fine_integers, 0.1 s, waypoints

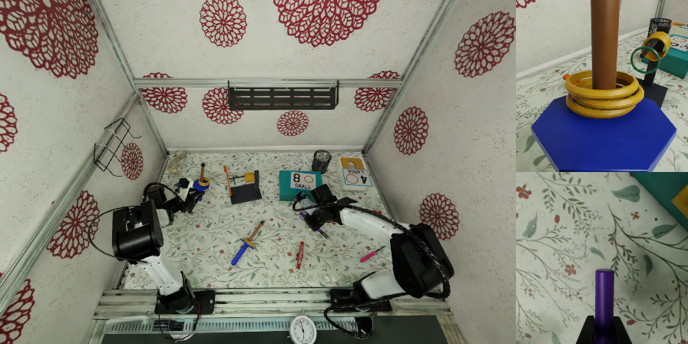R 284 -164 70, 31 21 -93, 64 -77 3, 12. L 398 299 116, 69 -69 -24, -71 -71 -1, 19. Camera -127 54 885, 64 -1 -77, -1 -100 0
28429,-16370,7045,-28143,-10213,-5576,1238,39809,29934,11641,19936,-8345,15652,1895

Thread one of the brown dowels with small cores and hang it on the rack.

25944,-18135,3916,-27999,-10753,-4152,0,39863,30018,11653,19981,-8314,15627,0
